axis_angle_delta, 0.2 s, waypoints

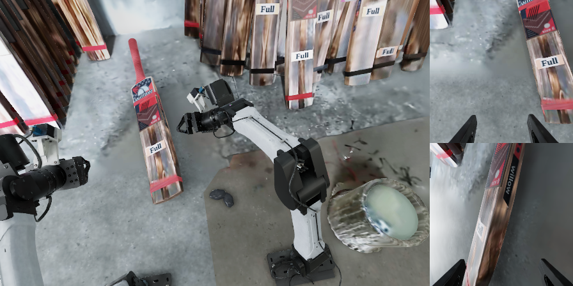R 467 37 127, 21 73 -65, 33 -68 -65, 83. L 319 333 257, 57 0 -82, 1 -100 0, 58. Camera 65 10 783, 45 -7 -89, -16 -99 0

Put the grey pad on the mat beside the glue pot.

right position: -3.5 -2.0 2.5; rotation: -0.33 -0.49 0.81 14.2; gripper: 8.4
left position: 0.0 0.0 0.0; rotation: 0.99 0.15 -0.04 0.1; gripper: 5.8
